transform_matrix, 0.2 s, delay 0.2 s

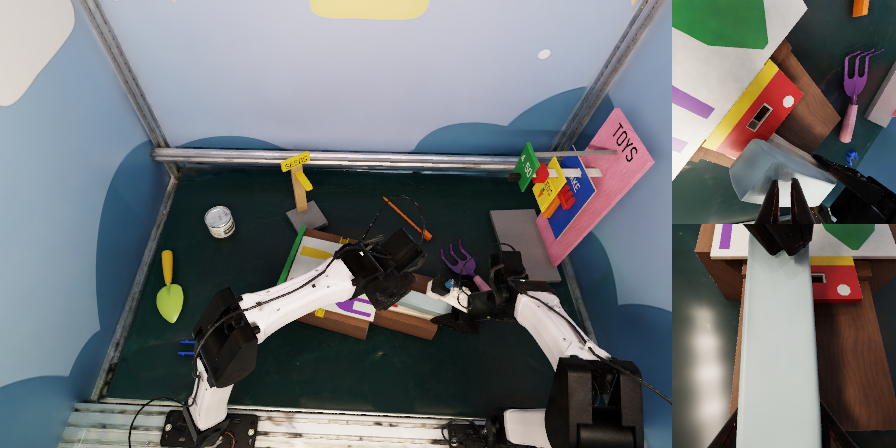R 256 -190 91, 15 68 -71, 97 -23 -1, 44. L 280 -97 146, 25 -40 -88, 47 -75 47, 10. Camera -100 17 963, 56 4 -83, 4 -100 -1
right matrix: 0.168 0.973 0.155 0.256 0.693 -0.229 0.683 -0.190 0.701 -0.008 -0.713 0.091; gripper: 0.044
left matrix: 0.845 0.472 0.251 0.280 0.534 -0.746 -0.398 -0.097 -0.001 0.470 -0.883 0.146; gripper: 0.010

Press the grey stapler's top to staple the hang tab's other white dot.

right matrix: 0.167 0.974 0.155 0.256 0.695 -0.228 0.682 -0.190 0.700 -0.006 -0.714 0.091; gripper: 0.033
left matrix: 0.845 0.485 0.224 0.273 0.533 -0.734 -0.422 -0.087 -0.040 0.476 -0.878 0.142
